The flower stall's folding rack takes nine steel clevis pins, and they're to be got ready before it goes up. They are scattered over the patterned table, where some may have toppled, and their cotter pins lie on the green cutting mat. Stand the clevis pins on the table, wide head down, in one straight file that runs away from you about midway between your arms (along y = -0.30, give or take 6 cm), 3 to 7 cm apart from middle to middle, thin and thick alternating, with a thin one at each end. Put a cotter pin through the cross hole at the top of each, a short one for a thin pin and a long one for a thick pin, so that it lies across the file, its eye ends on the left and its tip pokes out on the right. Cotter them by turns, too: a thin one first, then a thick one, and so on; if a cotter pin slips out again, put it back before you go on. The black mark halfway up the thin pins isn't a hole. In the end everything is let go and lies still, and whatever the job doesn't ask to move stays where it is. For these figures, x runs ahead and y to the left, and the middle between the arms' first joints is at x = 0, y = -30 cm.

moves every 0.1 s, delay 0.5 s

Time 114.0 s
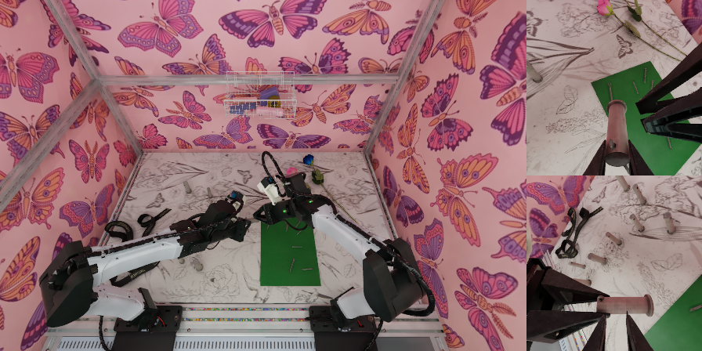C551 R492679352424563516558553562018 L485683349554565553583471452020

R530527496509483474500 L490515501474483501490
R530526496508482474500 L489514501474482502490
R530525496507482474500 L489513501474482502490
R530524495506481475500 L489513500474481503490
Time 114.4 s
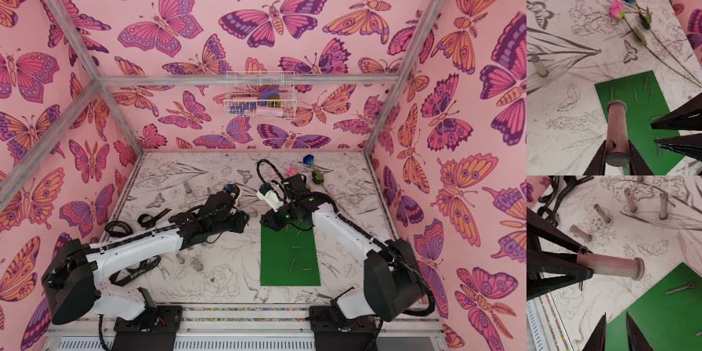C551 R498684349436576514557534575018 L484680354551569552586460469020

R530524494505480475500 L488514499474481503490
R531524494503480475500 L487515498474480504490
R531525493502479475500 L486515497475479506490
R531526492501479474500 L485514497476478508490
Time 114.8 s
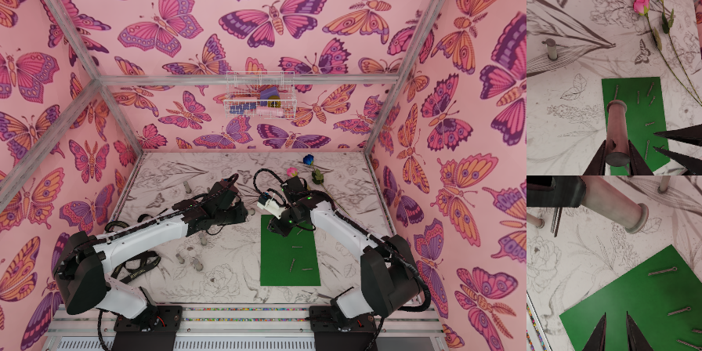C551 R505692347452587511549517585018 L482680357544578545588454494020

R531526490500478475500 L484514496478478510490
R532526489498478474500 L482515495480477512490
R532530488496479475500 L480516495480476514490
R532534486495480476500 L478516496480475516490
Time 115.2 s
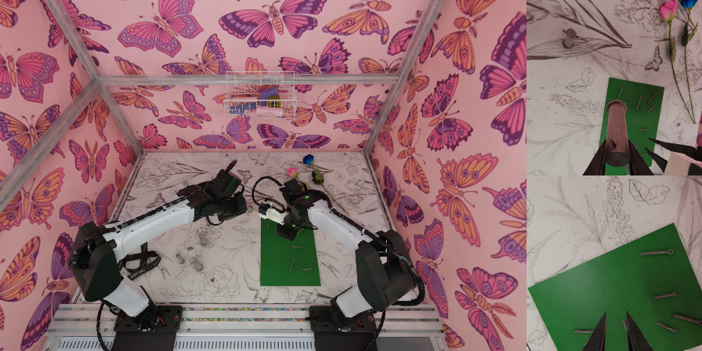C551 R513699346468595508536504593018 L480680361537585538586454519020

R526534486495485482500 L477515496480475516490
R520532489496490487500 L474515494479474515490
R513521494497494491500 L472516491478474515490
R509513497498496493500 L472515490477475514490
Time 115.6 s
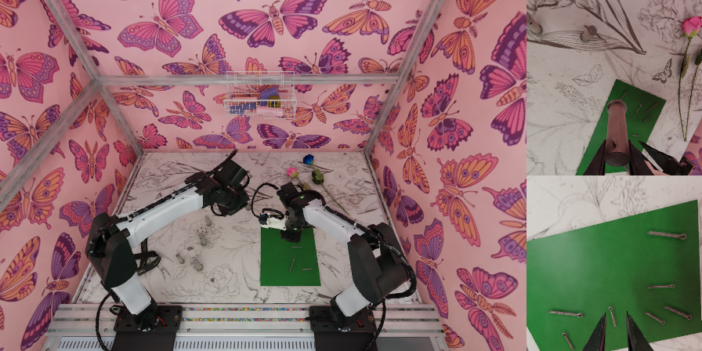C551 R519705345485599506517497598018 L480679364528590532581460543020

R507507497498497494500 L473516489477475513490
R508505495498498494500 L473516487476475512490
R508505493497498494500 L474520486475475510490
R509505492496498494500 L476522486475475508490
